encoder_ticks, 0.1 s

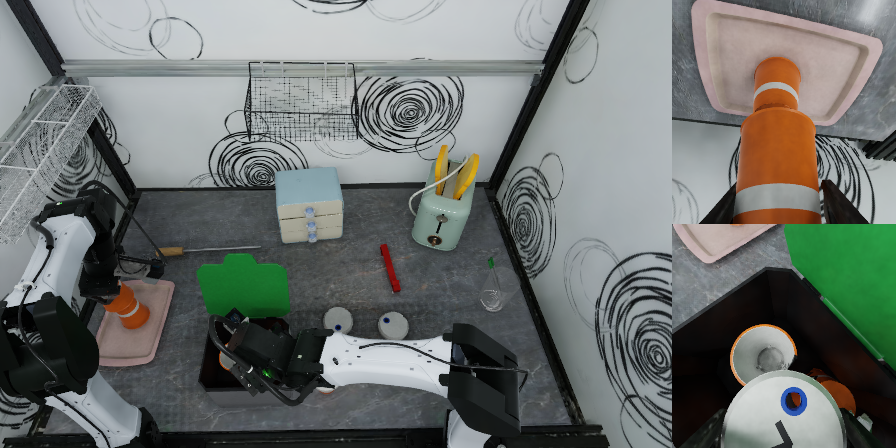R joints 74 96 69 -27 14 19, 159 98 126, 39 47 -79, 77 -64 0, 74. L joints 14 100 90 -79 -17 93, 302 427 159, -4 28 -96, -99 -17 -1, 54. Camera -132 -48 895, 63 -2 -77, -2 -100 1
2888,3136,2830,1737,2209,2265,74,2212,3181,3071,1149,1855,3111,54

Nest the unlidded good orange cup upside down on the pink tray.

2885,3132,2818,1746,2203,2259,60,2212,3179,3070,1137,1848,3109,30
